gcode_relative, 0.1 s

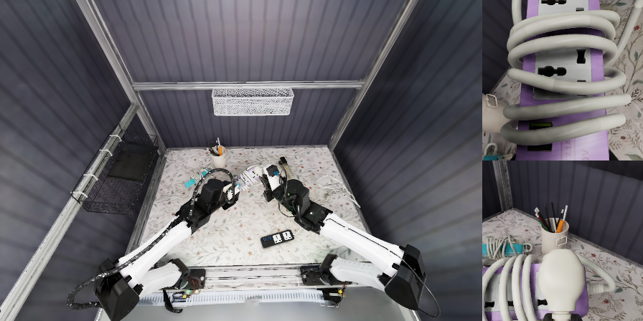R 314 -46 298, 82 52 -24, 55 -83 8, 12. L 300 77 243, 71 -49 -51, -71 -55 -44, 49. Camera -86 49 912, 63 -1 -78, -2 -100 -1

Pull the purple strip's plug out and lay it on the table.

T1 G91 G1 X1.9 Y5.0 Z-1.3 A0.4 B1.2 C2.7 S0.0
T2 G91 G1 X-4.6 Y11.3 Z10.5 A3.2 B-2.4 C4.2 S9.6
